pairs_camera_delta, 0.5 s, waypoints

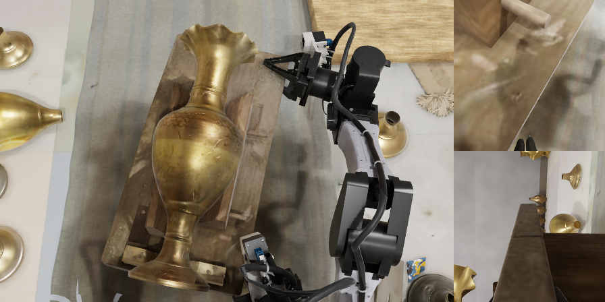R 82 -162 900, -95 -29 13, -1 43 90, 31. L 43 192 744, -23 -38 90, 95 -30 11, 0. Camera 970, 3 -45 -89

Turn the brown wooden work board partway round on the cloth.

R: position x=+24 y=+5 z=-4 rotation rx=-0.7 ry=+1.9 rz=+2.3 grip=-31 | L: position x=-32 y=-6 z=-9 rotation rx=-1.3 ry=-0.8 rz=+0.2
